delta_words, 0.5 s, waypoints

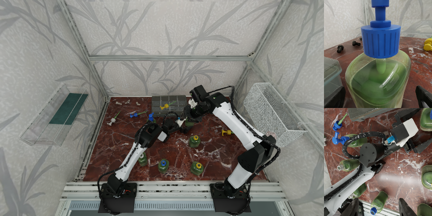R 127 632 439, -42 88 22, 89 45 -11, 49. L 193 849 560, 91 3 42, 42 0 -91, 90. Camera 886, -1 77 64, 100 1 0

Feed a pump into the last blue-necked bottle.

R left 22 up 1 near 2 tipaway 14 cw 5 tipright 1 open 9 L left 19 up 35 near 10 tipaway 5 cw 1 tipright 3 open 1
